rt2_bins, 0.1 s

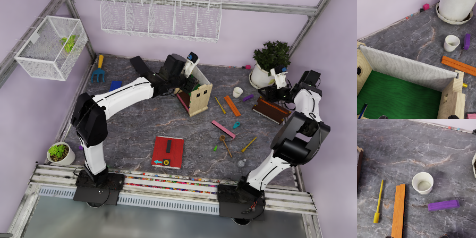R 444 -388 185, 63 49 -61, 48 -86 -19, 36. L 423 -51 238, 63 -54 -56, -63 -78 5, 47. Camera -160 -30 888, 50 3 -87, 10 -100 2

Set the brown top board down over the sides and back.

0 126 121 129 118 130 137 154 128 128 128 128 128 128 120
